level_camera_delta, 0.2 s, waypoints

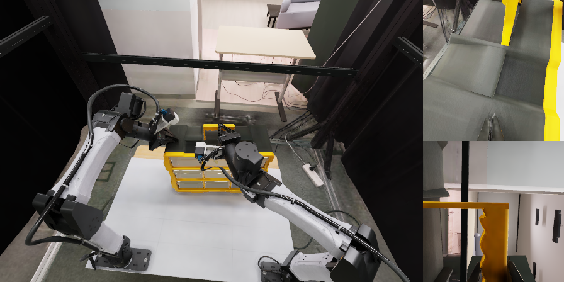R 44 479 447, -31 -1 95, -3 -100 -2, 21. L -120 533 442, 79 58 21, 26 -1 -97, 0. Camera 859, 2 77 63, 100 -2 0

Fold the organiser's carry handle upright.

R500495498500499502494 L496494508501498503500
